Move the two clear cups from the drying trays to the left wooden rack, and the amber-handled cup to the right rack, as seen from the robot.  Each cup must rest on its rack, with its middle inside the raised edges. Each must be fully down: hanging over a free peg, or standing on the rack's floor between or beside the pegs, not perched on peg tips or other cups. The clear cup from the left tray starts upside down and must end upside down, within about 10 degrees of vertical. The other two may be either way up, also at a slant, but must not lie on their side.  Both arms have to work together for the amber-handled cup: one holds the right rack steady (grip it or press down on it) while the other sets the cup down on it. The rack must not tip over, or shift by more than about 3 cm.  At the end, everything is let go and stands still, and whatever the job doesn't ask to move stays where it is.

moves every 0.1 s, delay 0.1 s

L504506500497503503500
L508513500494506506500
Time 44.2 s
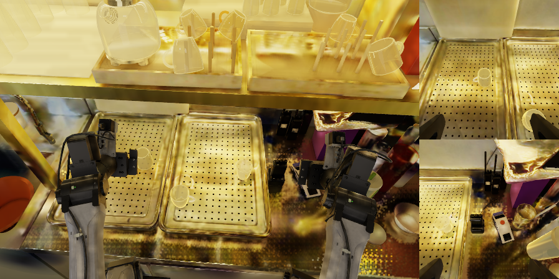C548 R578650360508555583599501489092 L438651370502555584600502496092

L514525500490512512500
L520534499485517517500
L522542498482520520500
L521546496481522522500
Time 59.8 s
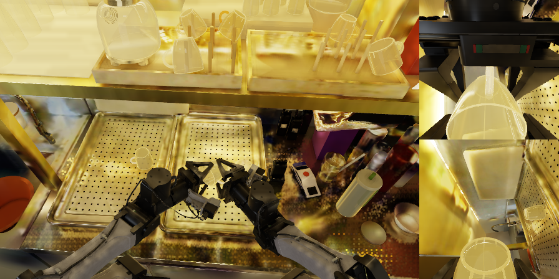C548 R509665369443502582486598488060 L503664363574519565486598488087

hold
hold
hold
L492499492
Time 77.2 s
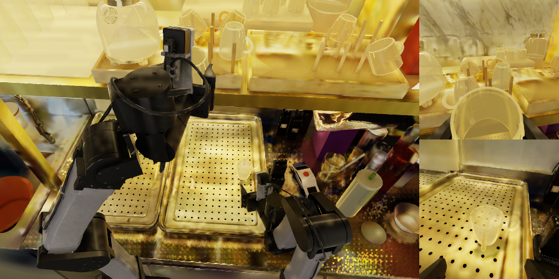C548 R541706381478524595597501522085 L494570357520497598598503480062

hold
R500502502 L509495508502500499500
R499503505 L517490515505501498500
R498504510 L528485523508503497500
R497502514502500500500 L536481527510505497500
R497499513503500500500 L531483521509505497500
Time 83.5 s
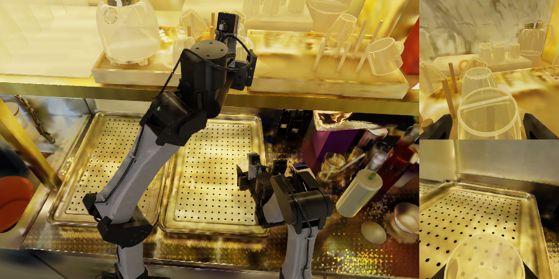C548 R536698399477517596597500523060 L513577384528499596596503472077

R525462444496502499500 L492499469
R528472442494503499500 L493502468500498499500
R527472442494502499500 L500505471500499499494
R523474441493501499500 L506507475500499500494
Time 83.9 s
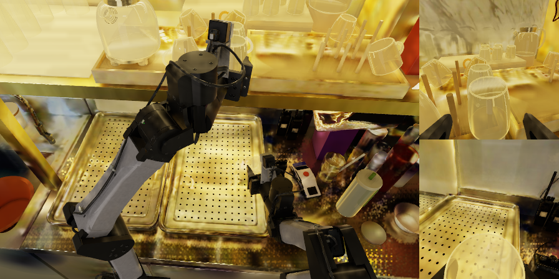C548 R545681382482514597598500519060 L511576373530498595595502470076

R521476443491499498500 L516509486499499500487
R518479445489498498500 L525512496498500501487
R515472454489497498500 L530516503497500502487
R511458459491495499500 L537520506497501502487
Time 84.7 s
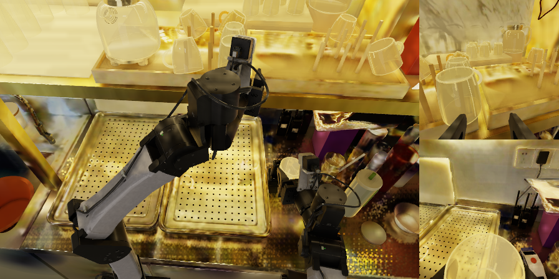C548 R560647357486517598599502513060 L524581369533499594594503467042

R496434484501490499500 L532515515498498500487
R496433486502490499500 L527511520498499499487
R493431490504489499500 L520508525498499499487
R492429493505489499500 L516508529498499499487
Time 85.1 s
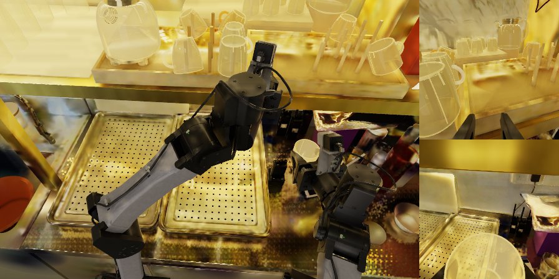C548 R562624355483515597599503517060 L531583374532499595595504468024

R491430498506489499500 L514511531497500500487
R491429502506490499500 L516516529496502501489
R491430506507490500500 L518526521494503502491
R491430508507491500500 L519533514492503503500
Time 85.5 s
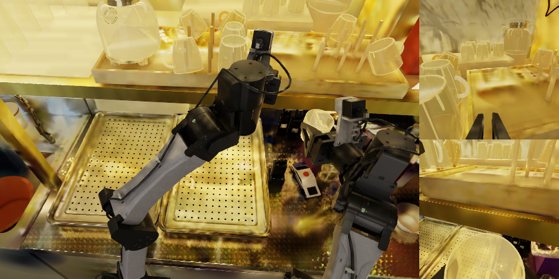C548 R563601359476510597597502524060 L530583382529498596596502471006

R491432508507491501500 L519538509491503504500
R490434507506492502500 L517540507491503504500
R489447503505493502500 L513538506491502503500
R488460499503493503500 L508531503492502501500
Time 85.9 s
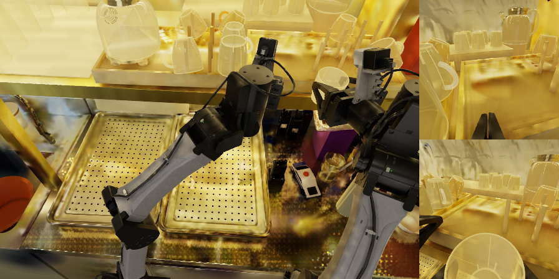C548 R564579367472503596596500528060 L533589384531502595595502469004

R488478493501495502500 L508531504492501503500
R489489491500496502500 L510530506492501504500
R490498490499496501500 L510530507493500505500
R492499491500497501500 L510530507493500506500
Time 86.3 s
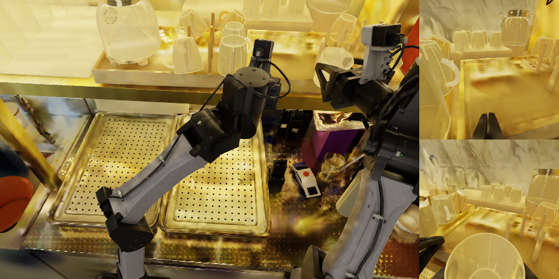C548 R563575367470502595595502530060 L533589383532502595595499468003

R492496491501497500500 L510530507493500506500
R492495491502497499500 L510530507493500506500
R493495492502497499500 L510529507493500507500
R494495492502498499500 L510529506493500508500
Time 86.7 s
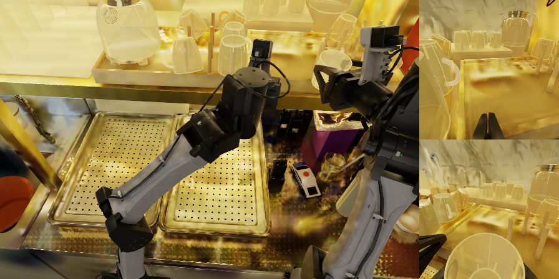C548 R563575367468503595595503532060 L533589383532502595595497469003

R495495493 L510529506493500508500
R497495494 L510529506493500508500
R498496495 L510529506494500508500
R499498497 L510529506494500509500
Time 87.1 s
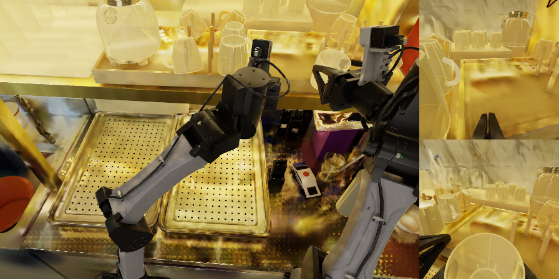C548 R561574365467502594594502533060 L533589383532502595595496469003

L510529506494500509500
R501501501 L510529506494500509500
R502502502 L510529506494500509500
R502502503 L510528506494500509500
R502502503 L510528506494500509500
R502502502 L510528506494500509500
R502502502 L510527506494500508500
R501502502 L510527506494500508500
R501502502 L509527506494500508500
R501502502 L510527506494501508500
R502502502 L510527506494500509500
R501501502 L510527506494500509500
R501501502 L510527506494500509500
R496502511 L510527506494500509500
R492502520 L510527506494500509500
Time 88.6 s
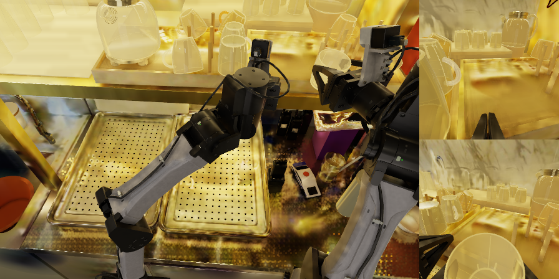C548 R561573364466501594594502534060 L533589383532501595595496469003

R488503532499499500500 L510527506494500509500
R492503542 L510527506494500509500
R494499546500504498500 L510527506494500509500
R492493543503505497500 L509527506494500509500
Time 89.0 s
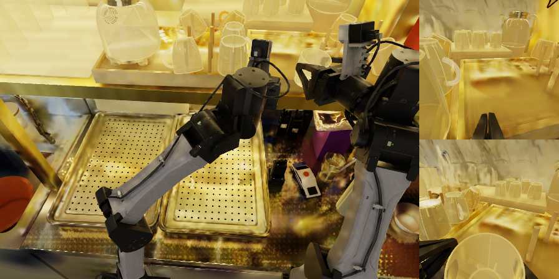C548 R554578376459507591591506540060 L533589383532501595595496469003

R492490535504505497500 L510527506494501509500
R494495529502505497500 L510527506494500509500
R498495521502505497500 L510527506494500509500
R500501517500505496500 L510527506494500509500
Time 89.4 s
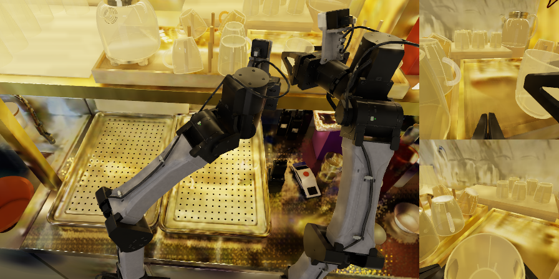C548 R549577386460507591591504540060 L533589383532501595595496469003

R501507512498504496500 L510527506494500509500
R501507509498504496500 L510527506494501509500
R501507508498503496500 L510527506494500509500
R501506507499503496500 L510527506494500509500
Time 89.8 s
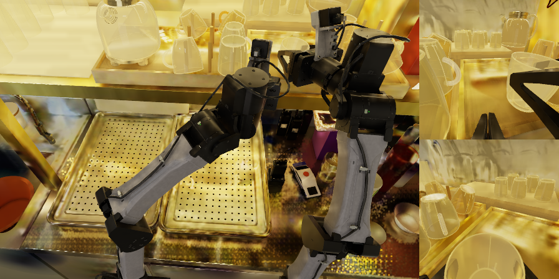C548 R549580389461511591592505539060 L533589383532501595595496469003

R501505506499502496500 L510527506494500509500
R501506506499502496500 L510527506494500509500
R501508507498502496500 L510527506494500509500
R500508507498502496500 L510527506494500509500
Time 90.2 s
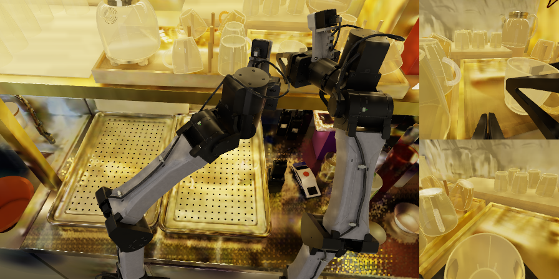C548 R548583390461514591592504539060 L533589383532501595595496469003

R501506506499502496500 L510527506494500509500
R501505506499502497500 L510527506494500509500
R502505505499502497500 L510527506494500509500
R502505505498502497500 L510527506494501509500
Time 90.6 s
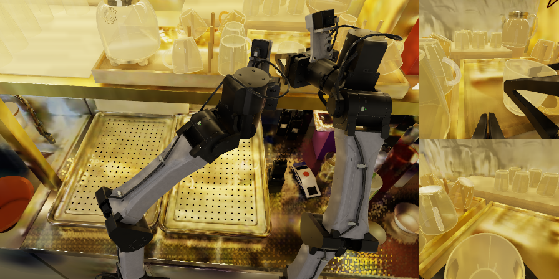C548 R548583390461515591592503539060 L533589383532501595595496469003

R502505505498502497500 L510527506494500509500
R502505505499502498500 L510527506494500509500
R502505504 L510527506494500509500
R502505503 L510527506494501509500
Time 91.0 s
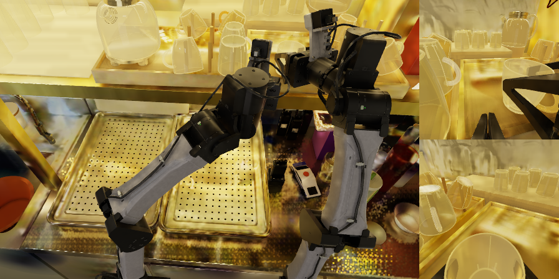C548 R548583391462515591592502538060 L533589383532501595595496469003

R502505502 L510527506494501509500
R502505502 L510527506494500509500
R502505501 L510527506494500509500
R501505501 L510527506494501509500
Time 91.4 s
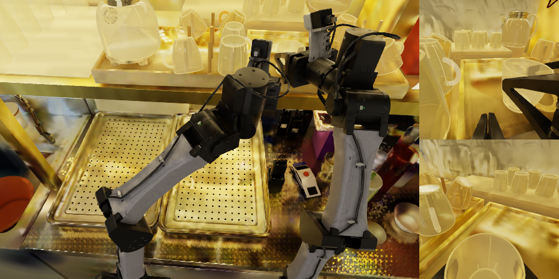C548 R548583391463515592593501538060 L533589383532501595595496469003

R501505501 L510527506494500509500
R501505501 L510527506494500509500
R501504501 L510527506494501509500
R501504501497501500515 L510527506494501509500
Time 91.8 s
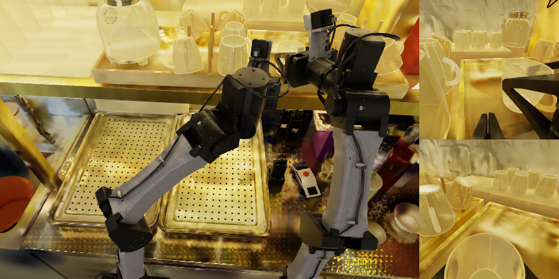C548 R548583391463515592593501537060 L533589383532501595595496469003

R501504501497501500515 L510527506494500509500
R500502501499500500510 L510527506494500509500
R498493498503499500500 L510527506494500509500
R497490496504498500500 L510527506494501509500
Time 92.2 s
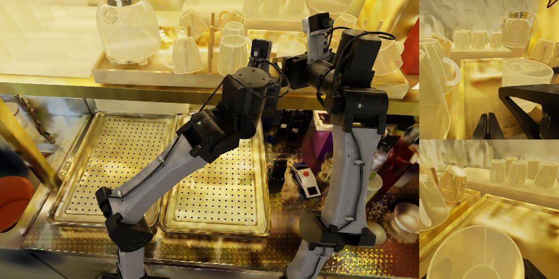C548 R549586392465520591594502535074 L533589383532501595595496469003

R497490496504498500500 L510527506494500509500
R501489488505498501500 L510527506494500509500
R505487479505499501500 L510527506494500509500
R509486468506499501500 L509517503497500508500
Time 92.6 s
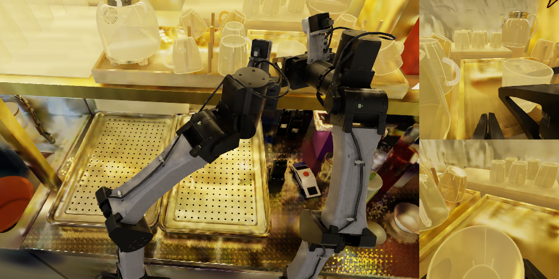C548 R549586392465519592594502535074 L533589383532501595595496469003

R512485460505498502500 L509506500499500507500
R515484454506498502500 L506493489502500506500
R515482452507497502500 L503482478505500505500
R516483451508496502500 L495479461506500504500
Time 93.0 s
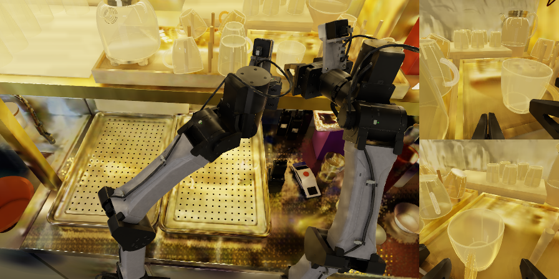C548 R557584379468516593595502532074 L534589382532503595595499468003

R516483450509494502500 L486474447507499501500
R511484458508493502500 L477473448507498499540
R504484466508492501500 L468467455508497495540
R494487479507490500500 L469465473507495492540
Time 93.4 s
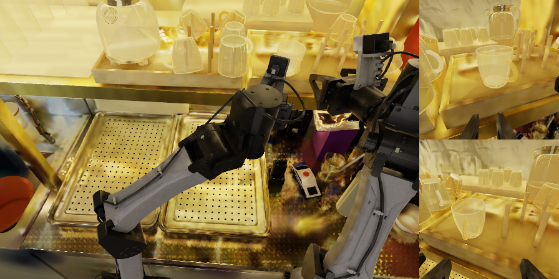C548 R565580366470511595596503529074 L535590368536503593593507464041

R492491488505491500500 L476470486506495492534
R491492493504493500500 L484477493505496493526
R493492495504495499500 L489481494504497495510
R495492496504496499500 L489481493504498495500
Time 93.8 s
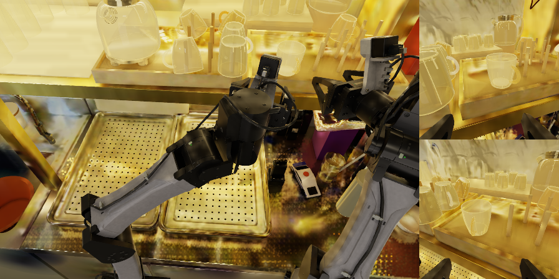C548 R564580364466509594594504534074 L532587366533500594594506467074

R496492496504497499500 L488479493504498495500
R497494496503498499500 L490481493504499495500
R498496497 L490483494503499495500
R498498498 L491486496502500496500
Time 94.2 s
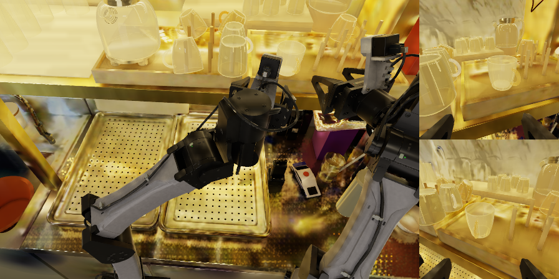C548 R563578364463507593593502537074 L531584365532497595595505468074

L494491498501500497500
L498496499
hold
L501502500
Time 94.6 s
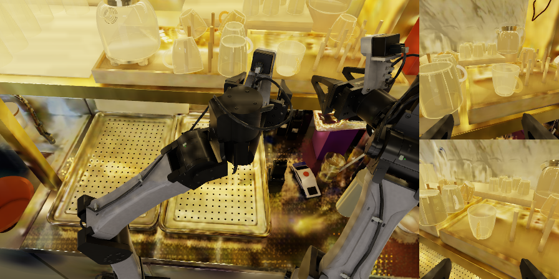C548 R563578363463506593593501537074 L529582364531495595595502469074

L502502500
L501502500
L501502500
L501501500
L501501500
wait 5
L501502500
L501502500
L501503501
L501502501
L501502501
L501502501
L501502501
L501502500
L501502501
L501502500
hold
hold
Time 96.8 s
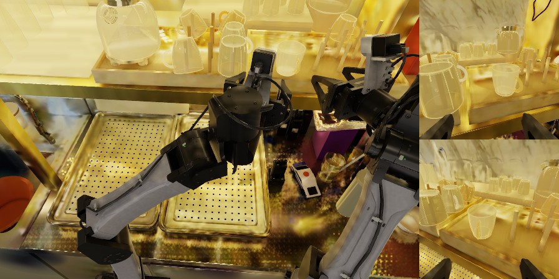C548 R563578363463506593593502537074 L529581364531495595595502469074

hold
hold
hold
hold
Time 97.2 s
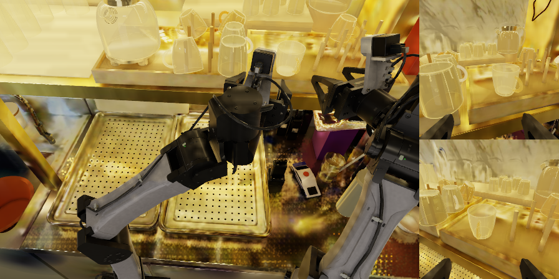C548 R563578363463506593593502537074 L529581364531495595595502469074

done
